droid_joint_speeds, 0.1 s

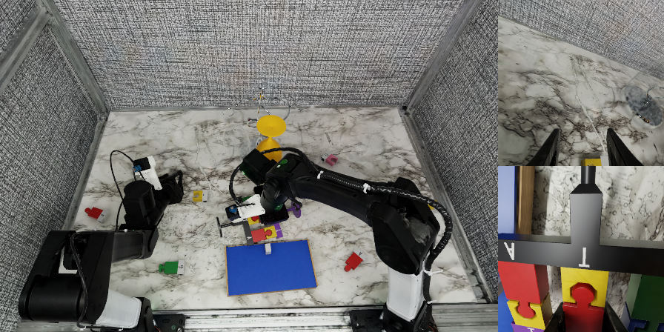R joints 47 113 87 -55 -3 -58, 272 -1 71, 6 15 -99, 96 26 10, 32. L joints -2 87 20 48 9 -24, 383 258 105, 92 -21 -32, -5 -90 43, 43. Camera -92 49 844, 57 -1 -82, -2 -100 0

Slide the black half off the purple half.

[0.32, -0.84, -0.83, 1.05, -0.35, -0.19, 1.00, 0.00, 0.00, 0.00, 0.00, 0.00, 0.00, 0.55]
